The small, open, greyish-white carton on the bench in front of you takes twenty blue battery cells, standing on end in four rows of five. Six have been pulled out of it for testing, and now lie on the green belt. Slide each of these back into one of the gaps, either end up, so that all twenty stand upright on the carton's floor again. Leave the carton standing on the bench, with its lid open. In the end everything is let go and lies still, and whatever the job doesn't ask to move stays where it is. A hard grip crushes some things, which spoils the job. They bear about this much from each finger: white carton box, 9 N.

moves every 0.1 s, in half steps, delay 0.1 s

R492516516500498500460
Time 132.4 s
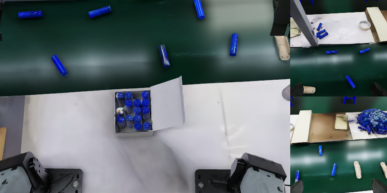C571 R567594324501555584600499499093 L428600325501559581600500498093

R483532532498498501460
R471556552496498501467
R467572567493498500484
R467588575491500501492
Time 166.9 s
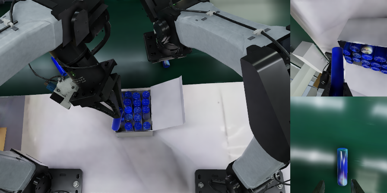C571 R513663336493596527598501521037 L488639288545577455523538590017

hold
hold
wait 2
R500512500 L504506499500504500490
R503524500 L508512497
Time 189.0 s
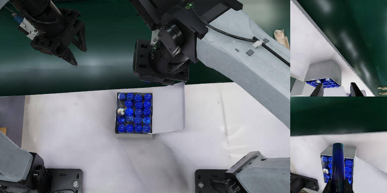C571 R501637305468595503594532493017 L463642323531594484541502591038

R418476426445512526490 L463490524510480515500
R427484434448510524490 L473490517508488511500
R449494455459510522490 L479492515507492510500
R464502474467506519490 L480490514507494507500
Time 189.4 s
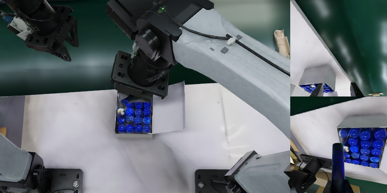C571 R490636294459589481590538480017 L460642325528595488533502594038

R484516492474508511490 L482490513507496507500
R500532500476508505490 L483490514509496506500
R504524502482508503490 L486490512508496504500
R501510502487504502490 L491490511507498503500
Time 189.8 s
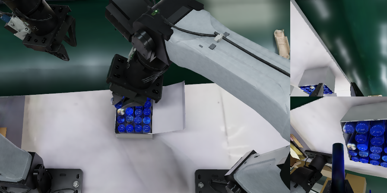C571 R488639292455585474588539473017 L458642325526596490531502595038

R496500498491502504490 L495494506
R496498498493502505490 L498498504
R497496500493502505490
R497496500493502505490
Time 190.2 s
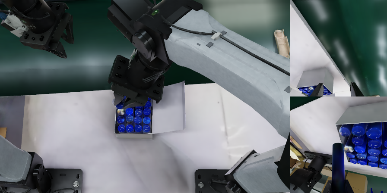C571 R488640292454585473588538471017 L457641326525596492530500595038

R497498500495502503490
hold
hold
hold
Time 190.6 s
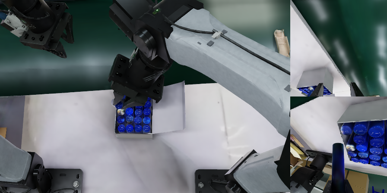C571 R488640292453583471587539470017 L457641326525596492530500595038

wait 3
R502502503
R506502505499502498490
R509506509499504498490
R509508509
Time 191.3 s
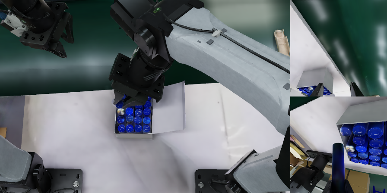C571 R488640293452583471587539468017 L457641327525596492530500595038

R508510504
R506514498
R505512497499500498490
R504510495
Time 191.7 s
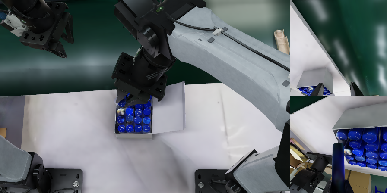C571 R489641294453583471586538466017 L457641327525596492530500595038

R503506498
R503504498
hold
hold
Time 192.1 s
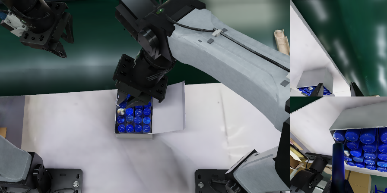C571 R490642293453583471586537466017 L457641327525596492530500595038

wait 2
R505500497
R508500494
R510498493
R510496493
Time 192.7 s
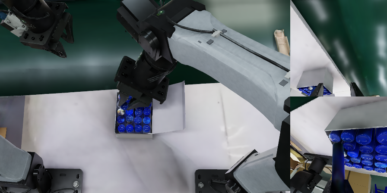C571 R491643293454583470587536465017 L457641327525596492530500595038

R505492494
R502488496505498504490
R500488497505498504490
R500488497505498504490
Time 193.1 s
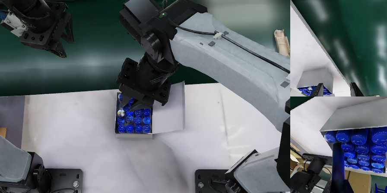C571 R492644292454583470587535465017 L457641327525596492530500595038

R500488497505498504490
R500488497505498504490
R502490499
R502496499
R500500500
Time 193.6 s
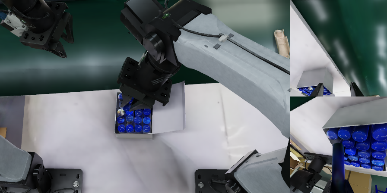C571 R492643292453583471586537465017 L457641327525596492530500595039

hold
hold
R498504501
R498508501
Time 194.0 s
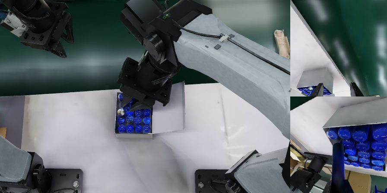C571 R492643292453583471586538466017 L457641327525596492530500595039

R495512506494500495490
R490514510486502490490
R484516516476504483490
R481512521471506479490
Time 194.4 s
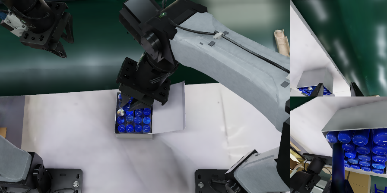C571 R491644293455584469587534465017 L457641327525596492530500595039

R480510524469508480490
R480512524469510480490
R483516522469510480490
R484520519470512482490
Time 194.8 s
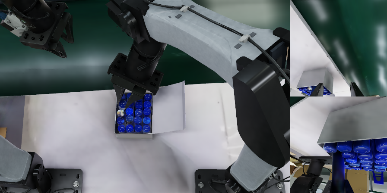C571 R489647295464582455590517460017 L457641327525596492530500595039

R485522518474510484490
R489524515476508487490
R492520513483506490490
R493518510487506492490
